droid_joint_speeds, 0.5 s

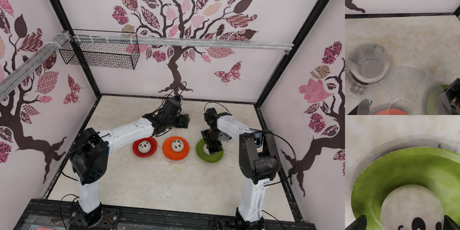R joints 16 115 82 -55 0 88, 363 -199 36, 3 1 -100, -95 -30 -3, 86. L joints -40 111 87 -14 -5 -24, 435 -38 174, 67 -43 -61, -34 -90 26, 78. Camera -83 -21 805, 65 4 -76, 7 -100 1

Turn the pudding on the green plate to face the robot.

[0.00, 0.01, 0.02, -0.02, -0.01, 0.00, 0.37, 0.25, 0.40, 0.03, 0.70, 0.24, 0.54, 0.27]
